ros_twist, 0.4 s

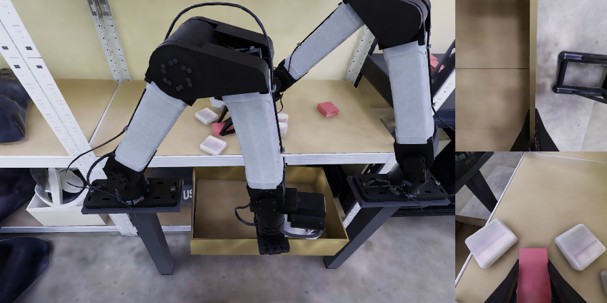R 236 106 492, -13 74 -67, 98 20 4, 37. L -76 -11 377, 0 -18 -98, -100 1 0, 5. Camera -319 124 961, 70 -5 -72, -4 -100 2

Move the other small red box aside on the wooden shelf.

right_twist: {linear: {x: 0.002, y: -0.001, z: 0.064}, angular: {x: 0.16, y: 0.04, z: 0.01}}
right_gripper: {position: 0.023}
left_twist: {linear: {x: 0.001, y: 0.007, z: -0.001}, angular: {x: -0.01, y: 0.00, z: -0.01}}
left_gripper: {position: 0.000}
